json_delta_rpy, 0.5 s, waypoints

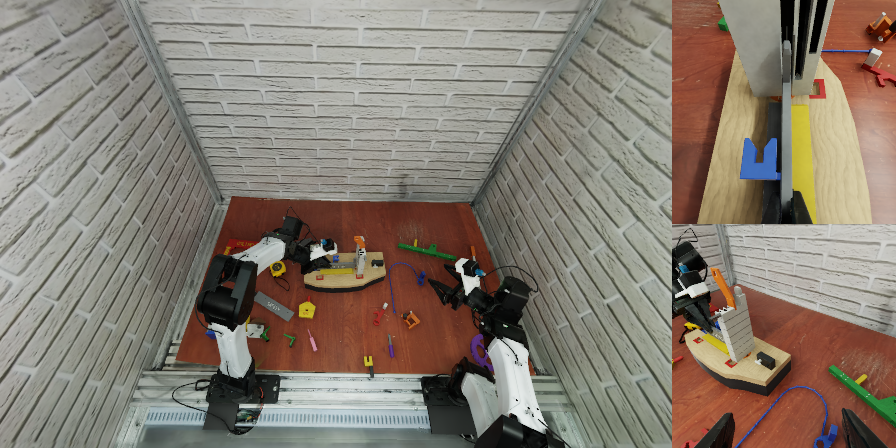R 266 -257 209, 75 63 -22, 65 -76 1, 70. L 363 77 92, 5 -77 -63, -100 -6 -1, 7. Camera -107 56 915, 62 -1 -79, 1 -100 2

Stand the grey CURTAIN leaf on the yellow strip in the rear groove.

{"right": {"position": {"x": -0.2, "y": 0.5, "z": 0.3}, "rotation": {"roll": -0.1, "pitch": 0.1, "yaw": 0.0}, "grip": 0.74}, "left": {"position": {"x": 0.7, "y": -6.1, "z": -1.6}, "rotation": {"roll": 0.6, "pitch": -0.5, "yaw": -0.1}, "grip": 0.00}}
